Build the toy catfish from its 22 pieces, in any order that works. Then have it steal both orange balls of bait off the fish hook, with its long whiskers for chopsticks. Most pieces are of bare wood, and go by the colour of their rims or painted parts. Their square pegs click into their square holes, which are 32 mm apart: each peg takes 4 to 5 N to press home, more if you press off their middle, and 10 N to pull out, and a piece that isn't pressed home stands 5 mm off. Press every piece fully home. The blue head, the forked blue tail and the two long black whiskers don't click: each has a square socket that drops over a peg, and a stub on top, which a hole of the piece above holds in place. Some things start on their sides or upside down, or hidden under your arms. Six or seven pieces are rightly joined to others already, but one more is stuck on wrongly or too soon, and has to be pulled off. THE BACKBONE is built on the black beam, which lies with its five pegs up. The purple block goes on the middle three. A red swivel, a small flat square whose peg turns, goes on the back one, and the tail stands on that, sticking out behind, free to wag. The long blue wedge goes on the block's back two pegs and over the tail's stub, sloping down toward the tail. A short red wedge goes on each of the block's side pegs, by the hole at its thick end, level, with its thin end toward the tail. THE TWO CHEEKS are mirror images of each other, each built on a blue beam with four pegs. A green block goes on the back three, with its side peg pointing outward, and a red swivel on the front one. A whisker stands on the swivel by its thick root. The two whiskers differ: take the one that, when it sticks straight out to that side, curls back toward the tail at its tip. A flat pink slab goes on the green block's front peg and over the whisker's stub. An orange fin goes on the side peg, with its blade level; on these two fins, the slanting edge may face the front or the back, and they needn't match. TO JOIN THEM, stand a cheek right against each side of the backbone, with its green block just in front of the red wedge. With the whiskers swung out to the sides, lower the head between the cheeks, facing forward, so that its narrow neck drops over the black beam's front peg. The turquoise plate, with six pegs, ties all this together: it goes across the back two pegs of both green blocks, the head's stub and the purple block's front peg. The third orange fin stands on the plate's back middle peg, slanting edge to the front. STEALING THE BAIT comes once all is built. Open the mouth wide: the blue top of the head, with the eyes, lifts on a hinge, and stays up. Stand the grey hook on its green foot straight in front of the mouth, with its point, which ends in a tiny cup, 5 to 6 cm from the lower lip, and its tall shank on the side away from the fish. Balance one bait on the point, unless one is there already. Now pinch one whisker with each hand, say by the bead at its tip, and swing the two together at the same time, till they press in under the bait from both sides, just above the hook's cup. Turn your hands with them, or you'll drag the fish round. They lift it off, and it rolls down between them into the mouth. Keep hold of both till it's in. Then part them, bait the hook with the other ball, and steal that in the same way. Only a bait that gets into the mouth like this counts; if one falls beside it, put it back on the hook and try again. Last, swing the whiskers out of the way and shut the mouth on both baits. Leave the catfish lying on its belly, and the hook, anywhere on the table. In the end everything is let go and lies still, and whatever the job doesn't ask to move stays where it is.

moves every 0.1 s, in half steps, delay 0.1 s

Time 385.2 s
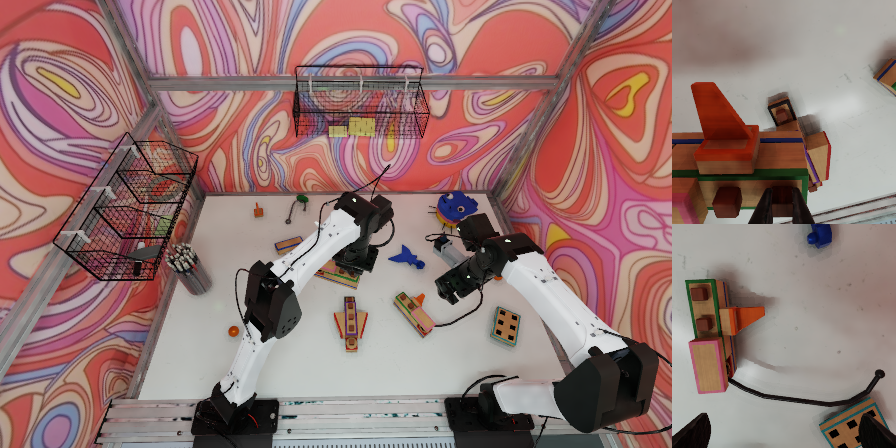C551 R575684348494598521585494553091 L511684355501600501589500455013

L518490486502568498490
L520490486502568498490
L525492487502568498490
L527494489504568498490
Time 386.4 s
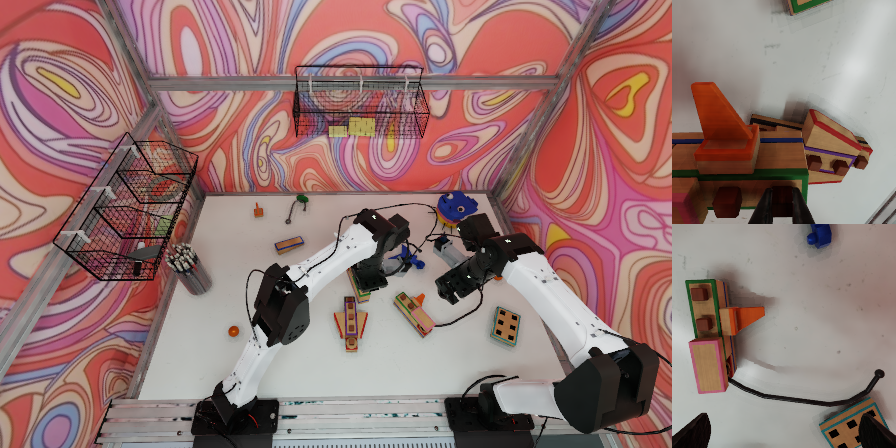C551 R575684348494598521585494553091 L517697347496600496518497402013

L529552509512544482490
L526546515512528484490
L524530517509516487490
L524514517509510489490
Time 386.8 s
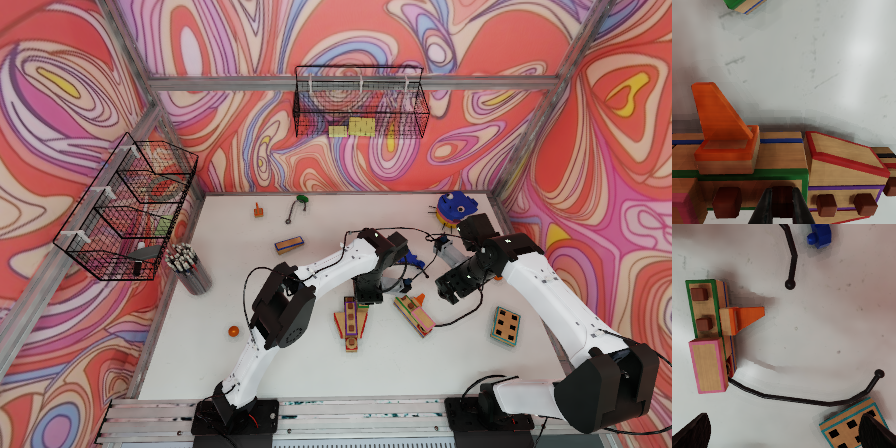C551 R575684348494598521585494553091 L518707347498600497504497400013

L520502516507506491490
L513500509503504494490
L509500505502504496490
L509498505
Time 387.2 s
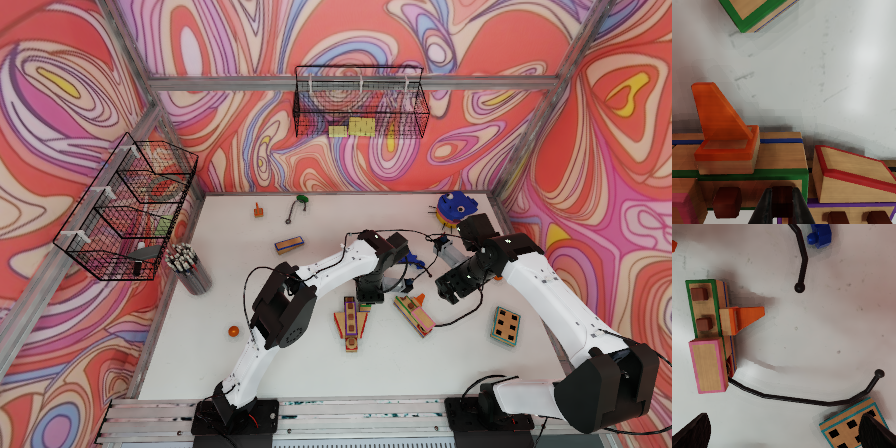C551 R575684348494598521585494553091 L519707348499600499503499400013

L507498505
L507496505
L507494505504504496490
L509494505504504496490
L507494505504502496490
L507494505
L507494505
L506494503
L506494503
L506498497502504496490
L505502491502504496490
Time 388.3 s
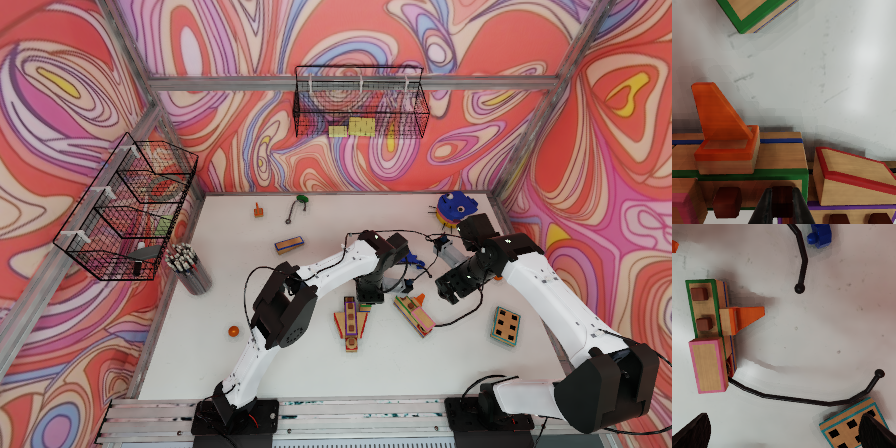C551 R575684348494598521585494553091 L519708348499600498503498400013

L505500491504504496490
L507496491503504494490
L507492491505502491490
L507492491503502490490
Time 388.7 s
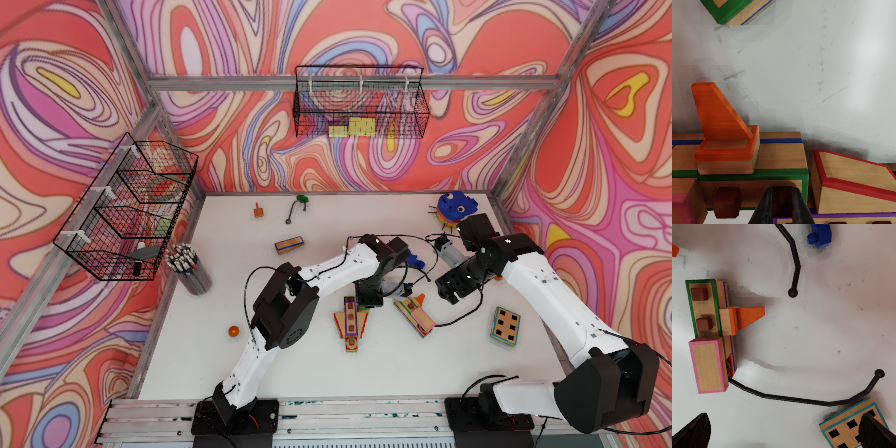C551 R575684348494598521585494553091 L518710347497600500502500400012

L507496491501502492490
L509502491499502492490
L509500491499502494490
L509500491499502494490
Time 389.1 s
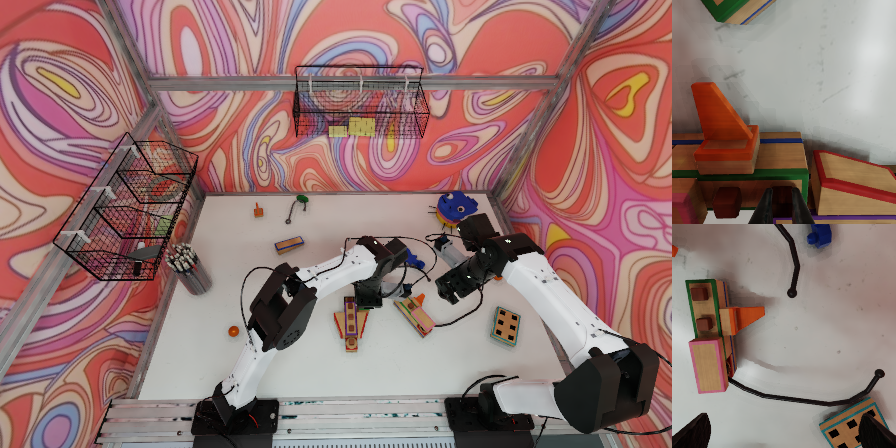C551 R575684348494598521585494553091 L518710347499600501502501400012

L509500491499502494490
L509500491499502494490
L509500491499502494490
L509500491497502494490
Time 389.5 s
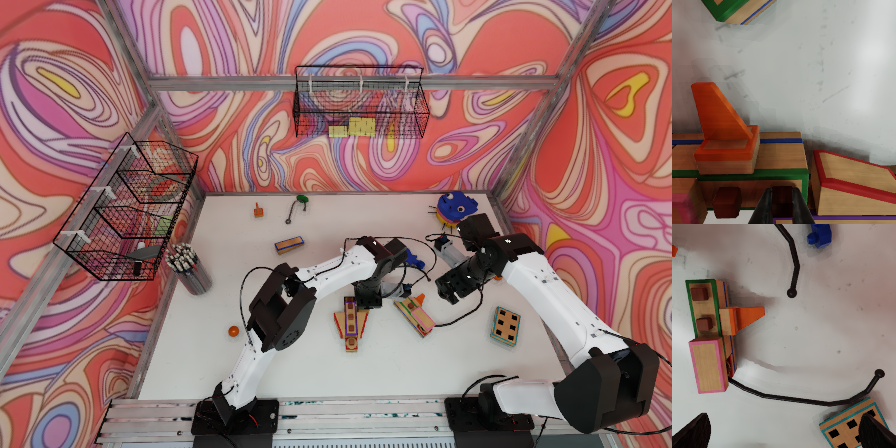C551 R575684348494598521585494553091 L518710347499600501502501400013

L509500491497502494490
L509500493497502494490
L509500491497502494490
L509500491497502494490
L509500493497502494490
L509500491497502494490
L509500491497502494490
L509502491497502494490
L511502491497502494490
L511502491497502494490
L511502491497502494490
L509502491497502494490
L511502491497502494490
L509502491497502494490
L509502491497502494490
L509502491497502494490
L509502491497502494490
L511502491497502494490
L511502491497502494490
L511502491497502494490
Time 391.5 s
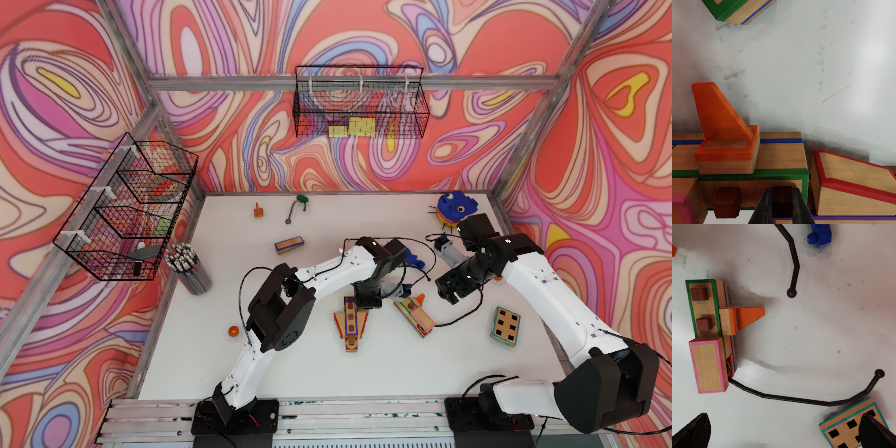C551 R575684348494598521585494553091 L518710347500600501502501400013

L509502491496502496490
L509502491496502496490
L509502491496502496490
L511502491496502496490
L511502491495502495490
L511502491496502496490
L511502491
L511502491495502495490
L511502491495502495490
L511502491496502496490
L511502491496502496490
L511502491496502496490
L511502491495502495490
L511502491495502495490
L509502491
L509502491
L511502491
L511502491
L509502491
L509502491
L511500491
L511496489498502496490
L511496491
L511496491
L511496491
L511496491
L511496491
L511496491
L511496491
L507496495
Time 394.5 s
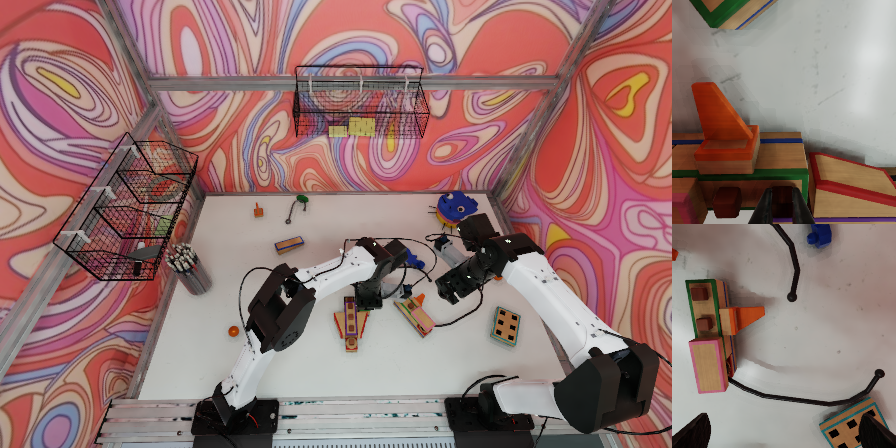C551 R575684348494598521585494553091 L520710344501600500500500400013

L495498509
L491496513
L491498511
L493498511
L493498509
L493498509
L493498509
L493498511
L497496506
L500494502
L498494502502498500515
L496494504502498500515
